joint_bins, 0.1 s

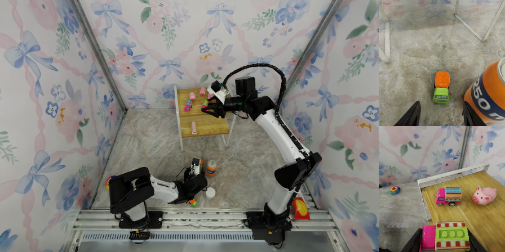R joints 25 105 119 -45 -44 -24, 387 3 384, 27 89 -37, 96 -28 1, 47. L joints -69 91 27 27 -44 -32, 234 30 66, 85 -28 -44, -27 -96 8, 49. Camera -126 75 878, 63 0 -78, 0 -100 0

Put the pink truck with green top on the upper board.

128 134 134 131 129 129 5 128 128 128 128 128 128 136
